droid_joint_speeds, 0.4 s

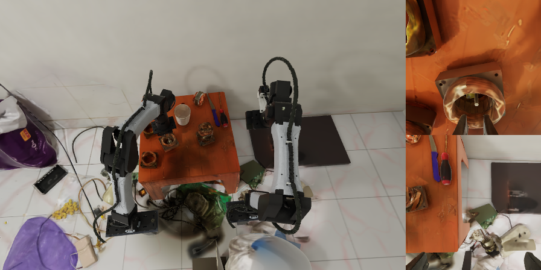R joints -13 72 82 -72 -6 -11, 281 -296 262, 48 0 -88, -1 -100 0, 93. L joints -23 120 99 -69 0 -36, 366 88 75, -1 0 -100, 22 -98 0, 17. Camera -132 -47 945, 48 -3 -88, -10 -99 -2

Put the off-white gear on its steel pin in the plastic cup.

[0.00, 0.00, 0.00, 0.00, 0.00, 0.00, 0.00, -0.02, -0.06, -0.15, 0.10, 0.00, -0.02, 0.82]
